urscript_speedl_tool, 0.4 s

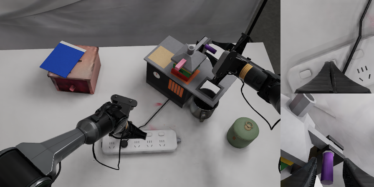R 221 608 519, -53 25 81, 46 -71 53, 34. L -56 782 318, 7 97 23, 95 1 -31, 0. Camera 847, 0 86 51, 100 0 0

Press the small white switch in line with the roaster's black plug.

speedl(in_tool([-0.035, 0.000, -0.100, 0.00, 0.00, 0.00]), a=5) # right
rq_move(164) # right
speedl(in_tool([0.000, 0.000, 0.000, 0.00, 0.00, 0.00]), a=5) # left
rq_move(255) # left
